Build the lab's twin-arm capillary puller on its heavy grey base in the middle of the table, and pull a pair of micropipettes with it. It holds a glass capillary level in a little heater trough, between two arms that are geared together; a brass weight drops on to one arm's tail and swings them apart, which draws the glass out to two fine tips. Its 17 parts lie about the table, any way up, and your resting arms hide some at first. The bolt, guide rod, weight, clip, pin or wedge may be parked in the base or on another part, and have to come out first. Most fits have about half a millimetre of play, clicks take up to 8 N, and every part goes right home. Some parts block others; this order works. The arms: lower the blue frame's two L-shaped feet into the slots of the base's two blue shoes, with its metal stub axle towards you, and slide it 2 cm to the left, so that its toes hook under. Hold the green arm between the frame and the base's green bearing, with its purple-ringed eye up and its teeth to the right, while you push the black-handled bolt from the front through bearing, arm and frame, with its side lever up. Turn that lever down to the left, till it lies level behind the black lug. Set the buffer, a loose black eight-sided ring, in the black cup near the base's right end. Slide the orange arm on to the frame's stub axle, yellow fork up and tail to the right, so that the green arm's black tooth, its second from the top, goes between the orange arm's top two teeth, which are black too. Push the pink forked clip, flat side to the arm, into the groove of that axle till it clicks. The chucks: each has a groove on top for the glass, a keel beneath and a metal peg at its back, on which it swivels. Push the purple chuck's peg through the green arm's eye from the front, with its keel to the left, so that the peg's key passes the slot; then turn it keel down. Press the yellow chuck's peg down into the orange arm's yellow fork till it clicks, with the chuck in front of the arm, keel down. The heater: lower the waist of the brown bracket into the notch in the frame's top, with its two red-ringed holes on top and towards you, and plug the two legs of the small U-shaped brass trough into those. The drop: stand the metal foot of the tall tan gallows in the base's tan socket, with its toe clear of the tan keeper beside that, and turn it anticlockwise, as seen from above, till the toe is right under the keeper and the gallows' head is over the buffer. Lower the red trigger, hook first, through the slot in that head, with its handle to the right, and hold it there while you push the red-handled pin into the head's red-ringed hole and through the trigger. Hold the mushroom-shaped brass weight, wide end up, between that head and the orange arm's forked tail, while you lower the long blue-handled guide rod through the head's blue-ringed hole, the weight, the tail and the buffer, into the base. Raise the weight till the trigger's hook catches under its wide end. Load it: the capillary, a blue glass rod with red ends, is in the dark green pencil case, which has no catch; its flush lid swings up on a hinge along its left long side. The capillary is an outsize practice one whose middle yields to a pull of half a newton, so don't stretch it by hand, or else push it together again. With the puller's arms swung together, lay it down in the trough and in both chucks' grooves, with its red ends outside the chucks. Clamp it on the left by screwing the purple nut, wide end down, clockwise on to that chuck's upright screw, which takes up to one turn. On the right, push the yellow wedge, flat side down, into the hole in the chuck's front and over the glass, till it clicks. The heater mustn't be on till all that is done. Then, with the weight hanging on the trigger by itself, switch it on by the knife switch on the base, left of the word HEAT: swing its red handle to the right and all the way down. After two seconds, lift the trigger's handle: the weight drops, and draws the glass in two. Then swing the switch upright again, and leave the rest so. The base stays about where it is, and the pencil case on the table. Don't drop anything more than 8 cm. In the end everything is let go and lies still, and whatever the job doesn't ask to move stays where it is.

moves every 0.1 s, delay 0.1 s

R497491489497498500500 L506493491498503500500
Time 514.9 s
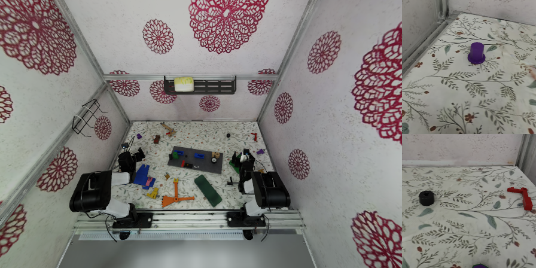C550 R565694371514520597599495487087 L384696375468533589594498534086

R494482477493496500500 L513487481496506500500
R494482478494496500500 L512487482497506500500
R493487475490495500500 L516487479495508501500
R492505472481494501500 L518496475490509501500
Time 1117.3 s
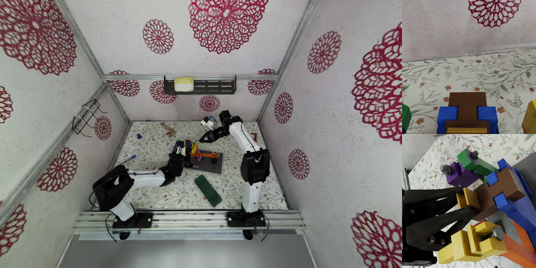C550 R497662371415552494533564570033 L475677372517517597598501483024

L493545490486502511490
L491545491485501511490
L490545492484501512490
L489545492483500512490
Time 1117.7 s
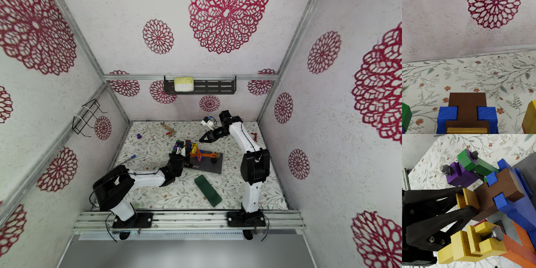C550 R497662371415552494533564570033 L475677372517516597598500483024

L489545493484500514490
L489544494485500515490
L490544494486500515490
L492543493487501514490
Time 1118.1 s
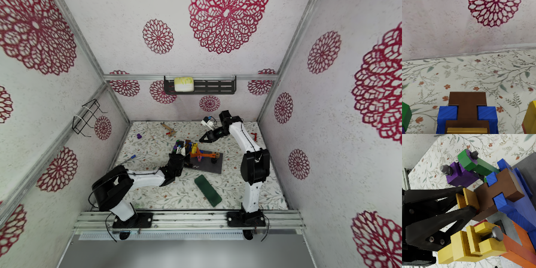C550 R497662371415552494533564570033 L475678372517517597598500483024

L492544493487501514490
L492544493487501513490
L492544493487501513490
L492544493487501513490
L492544493487501513490
L492544493487501513490
L493538494489501512490
L494532495490500510490
L495526496492500508490
L496521497493500506490
L497516498495500505490
L498512499496500504490
L498506500497500502490
L499501501499500500490
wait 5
L499506500497500502490
L498511499496500503490
L497516498495500505490
L496520497494500506490
L496524496492500508490
L495529495491500509490
L494532494490501510490
L494536494489501511490
L493540493488501513490
L492544492487501514490
L492549491486501515490
L491553490485501517490
L491552490485501517490
L492552490485501516490
L492552490485502516490
L492552490485502516490
L491553489485501515490
L490553489484501515490
L489553490484501515490
L488553490483500516490
L487552491483500517490
L487552492483500518490
L488551492484500518490
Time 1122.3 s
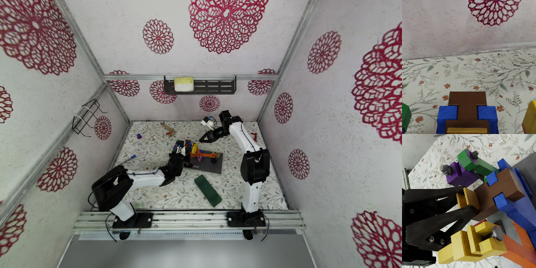C550 R497662371415552494533564570033 L475678372517518597598501482024

L489551492486500518490
L491551491487501517490
L492550490488502516490
L493551490489502515490
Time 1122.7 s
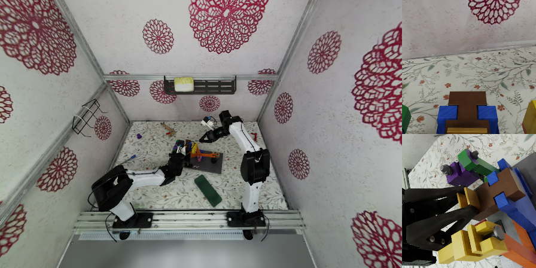C550 R497662371415552494533564570033 L475678372517519597598502482024

L494551489489502514490
L493552488488502513490
L493552488486502513490
L491553488485501514490
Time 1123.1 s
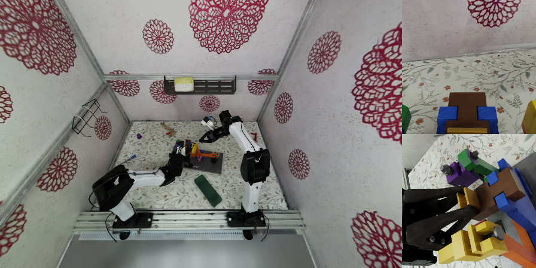C550 R497662371415552494533564570033 L475677372517517597598501482024

L490553488483501514490
L488553489483500514490
L487553490482500515490
L487553491483500517490
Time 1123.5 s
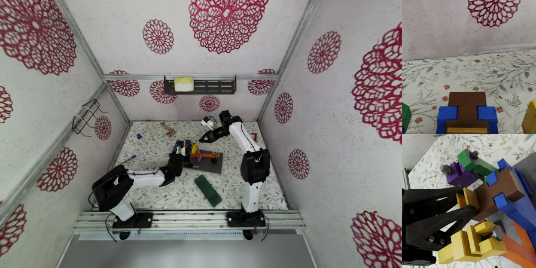C550 R497662371415552494533564570033 L475678372518518597598500482024

L488552491484500518490
L489552491485500517490
L490552491486501517490
L490551490486501517490
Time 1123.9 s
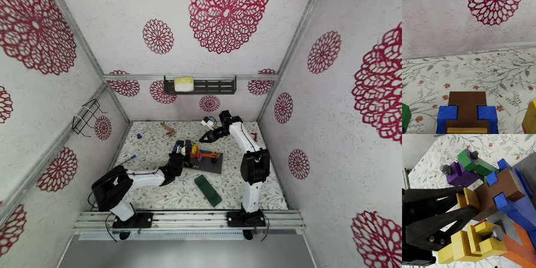C550 R497662371415552494533564570033 L475678372517518597598500482024

L490552490486501516490
L490552490486501516490
L490552490486501516490
L490552490486501516490
L490552490486501516490
L491546491488501514490
L492541492489500513490
L493536493491500511490
L494530494492500509490
L495525495493500508490
L496521496495500506490
L497516497496500505490
L498512498497500504490
L498507499499499502490
L500502500500499501490
L499502500
L500502500
L500502500
L500502500
L500502500
L500502500
L500502500
L500502500
L500502500
L500502500
L500502500
L500502500
L500502499
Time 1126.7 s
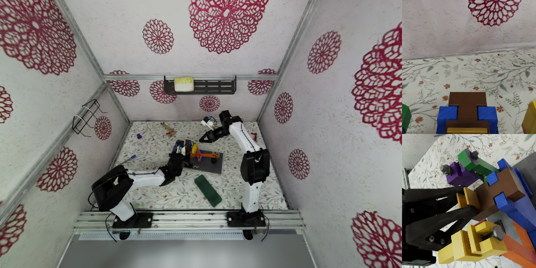C550 R497662371415552494533564570033 L475677372517518597599500483024

L500502499
L500502499
L500503499
L500503499
L500502499
L500502499
L500502499
L500502500
L500502499
L500502499
L500502500
L500502499
L500502500
L500501500
L500500500
L500499500500500500490
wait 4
L500499500500500500516
L500499500500500500516
L500499500500500500514
L500497500
L500492501502500497500
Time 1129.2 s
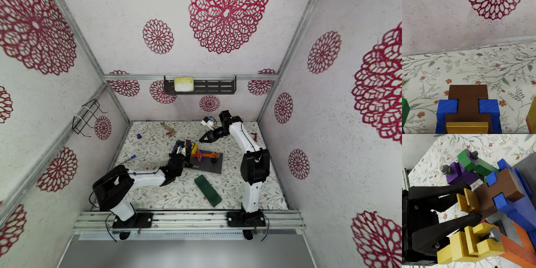C550 R497662371415552494533564570033 L475680372516521596598503483038

L500490501503500496500
L500490501503500496500
L500490501503500497500
L500490501503500497500
L500490501503500497500
L500490501503500496500
L501490501503500496500
L500490501503500497500
L500491501503500497500
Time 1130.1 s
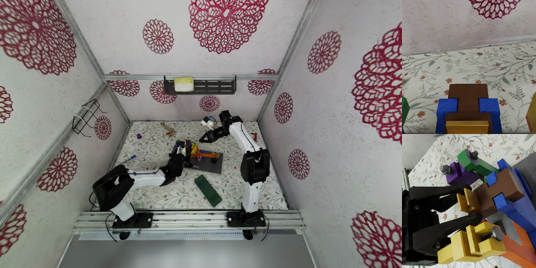C550 R497662371415552494533564570033 L475680372516521596598502483038

L500491501502500497500
L500491501502500497500
L500491500502500497500
L500492500502500497500
L500492500502500497500
L500492500502500497500
L500492500502500497500
L500492500502500497500
L500492501502500498500
L500492500502500498500
L500493500
L500494500
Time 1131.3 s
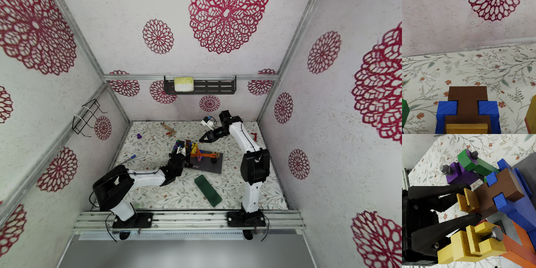C550 R497662371415552494533564570033 L475679372517520597598502483038

L500494500
L500494500
L500494500
L500494500
L500494500
L498493489
L496491478
L491489470
L489490468
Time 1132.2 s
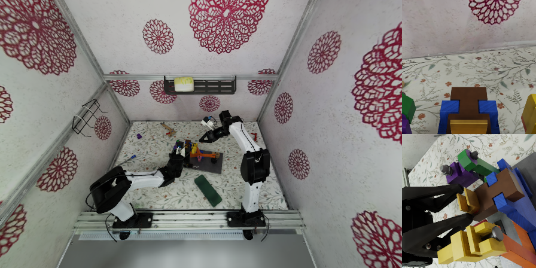C550 R497662371415552494533564570033 L474677369518518597598501482038

L480488480496500506500
L474487491493501511500
L467484501489503516500
L465484507487505519500
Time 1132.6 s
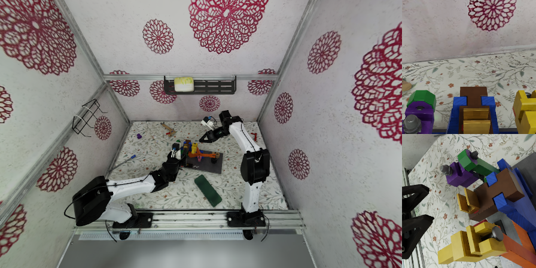C550 R497662371415552494533564570033 L467667362518519597598502482038

L466488511484508521500
L468495512482511522500
L477506508482512519500
L480513511481513518509
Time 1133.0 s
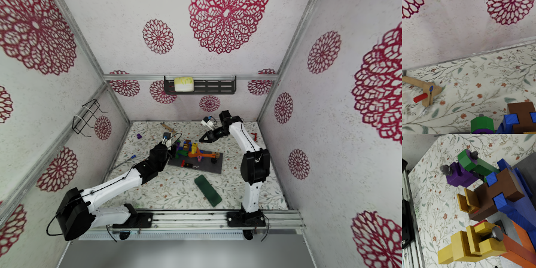C550 R497662371415552494533564570033 L456658368516529594597513480038

L480516514480515516509
L482513516482513513505
L484518520482513510500
L488526521481515509500
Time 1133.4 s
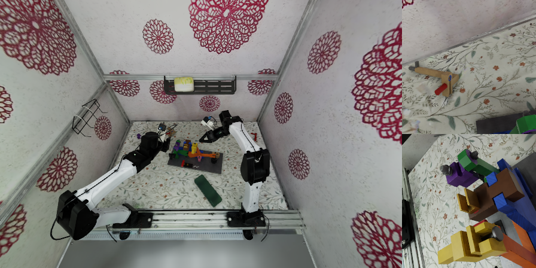C550 R497662371415552494533564570033 L446658376518545587593521470047

L486528526481515508500
L492522517486512505500
L496522517488512503500
L497523519488512501500
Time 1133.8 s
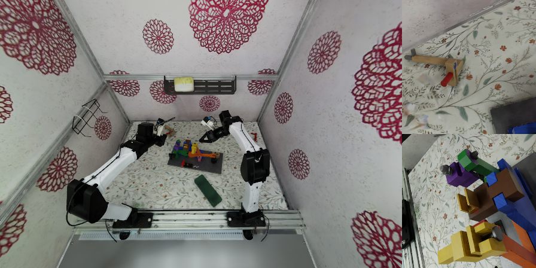C550 R497662371415552494533564570033 L440663384521557579589522461047

L492525530488511500500
L493521522490508500500
L496523520491509499500
L499524521491510498500
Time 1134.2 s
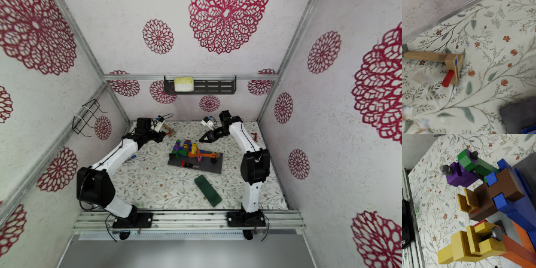C550 R497662371415552494533564570033 L436669393525565572587518454047

L496527530491510497500
L495525522492507498500
L497527519492507497500
L500526521492508496500
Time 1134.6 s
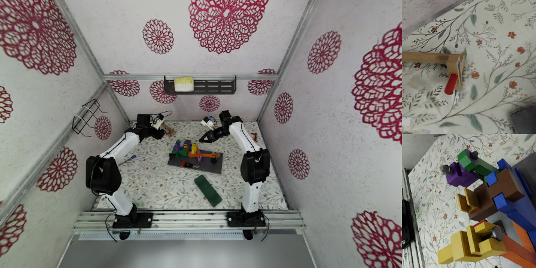C550 R497662371415552494533564570033 L433676401529569567584514448047

L498528530493508495500
L497526522493506496500
L498528516493506496500
L501524513493506496500
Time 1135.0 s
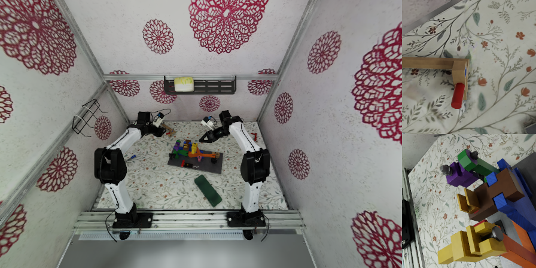C550 R497662371415552494533564570033 L431684411534571562583509444047

L502521517495505496500
L500523515495505496500
L500523510494504496500
L501520507494504497500
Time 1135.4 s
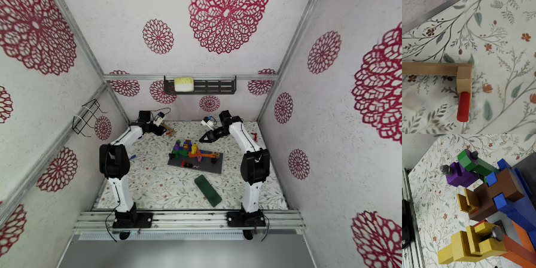C550 R497662371415552494533564570033 L430687416537571560581506442047

L501517506495504497500
L502515504495504497500
L501516504495503497500
L501518504495503497500
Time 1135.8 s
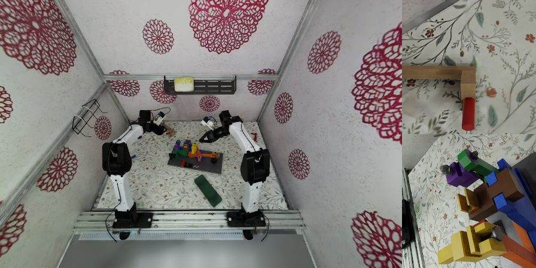C550 R497662371415552494533564570033 L430689419539571558581504441047

L501518504495503497500
L501517502495503497500
L501514499496502498500
L501512498496502498500
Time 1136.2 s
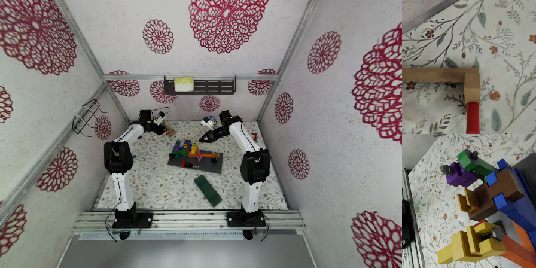C550 R497662371415552494533564570033 L430691421540571558580503440047

L502511497496502498500
L502511497496502498500
L502511497496502498500
L502511497496502498500
L501511497496502498500
L501511498496502498500
L500508498497501499500
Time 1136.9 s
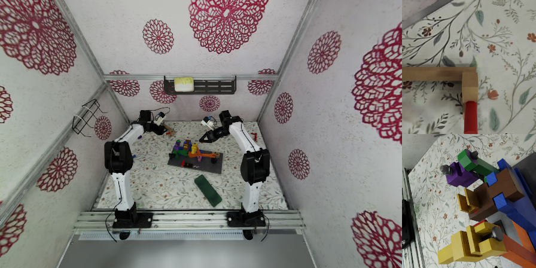C550 R497662371415552494533564570033 L430692421541572556580501440047

L501505499
L501502500
L501502500
L501502500
L501503499
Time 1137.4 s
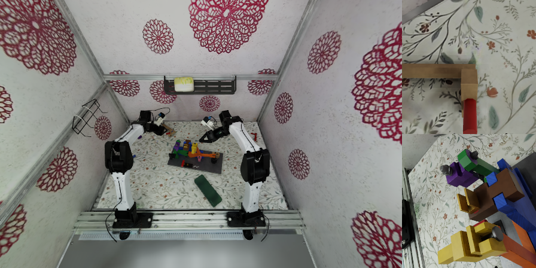C550 R497662371415552494533564570033 L430693421542572555580500440047

L501503499
L501503499
L501503499
L501503499
L501504499
L501503499
L501503500
L501503500
L500503500
L500502500
L500502500
L500502500
L506512507
L511522514500500500500
L515530520
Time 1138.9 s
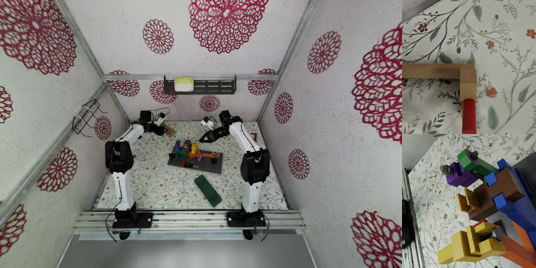C550 R497662371415552494533564570033 L430695421542573555579500439047

L516530520501499501500
L515518516
L512510516503498501500
L509504517504497501500
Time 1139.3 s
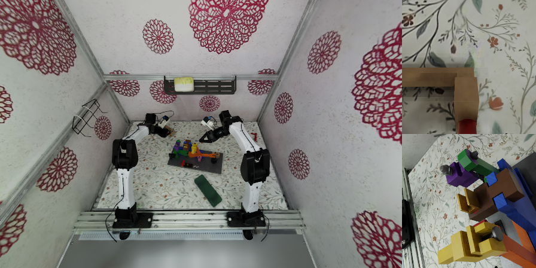C550 R497662371415552494533564570033 L434705425543574552578498438047

L507504516504497501500
L505509513502497501500
L504510511
L505509511
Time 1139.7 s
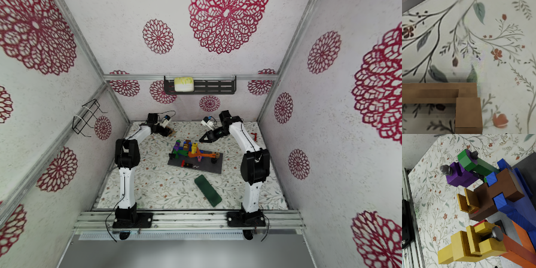C550 R497662371415552494533564570033 L436707429542573554579500439047

L505506509
L506505508
L506505509
L506506509
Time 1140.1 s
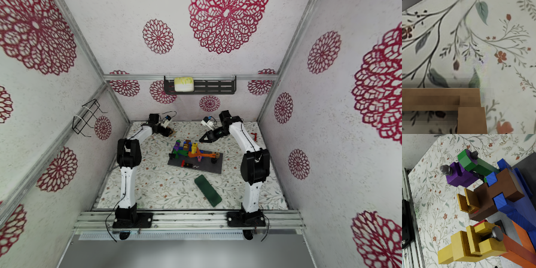C550 R497662371415552494533564570033 L437709430542573554579500439047

L505505507
L503504505
L502502504
L502501505
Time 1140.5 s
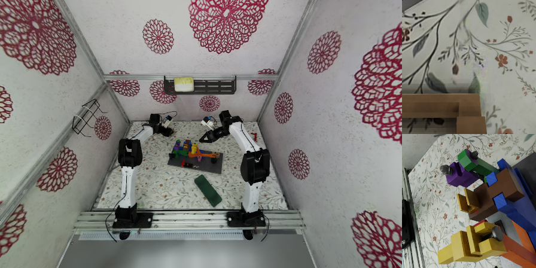C550 R497662371415552494533564570033 L438710431542573554579500439047

L502501505
L502501504
L502502504
L501502504
L502502503
L502502503
L502502503
L502502503
L502502503
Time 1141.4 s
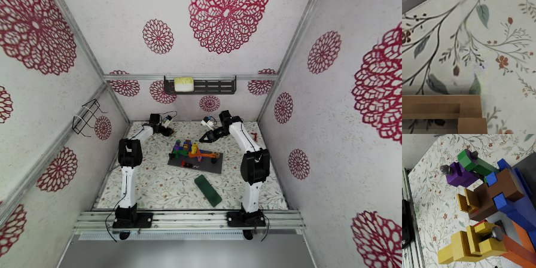C550 R497662371415552494533564570033 L438710431542573554579500439047

L502502503
L501503502
L500503501
L499501501
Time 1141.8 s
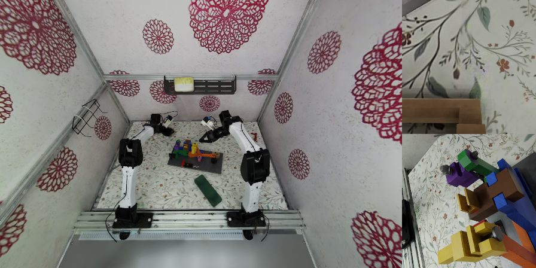C550 R497662371415552494533564570033 L438710432541573555580501440047

hold
hold
L499501501500500500460
L499501501500500500460
L499501501500500500473
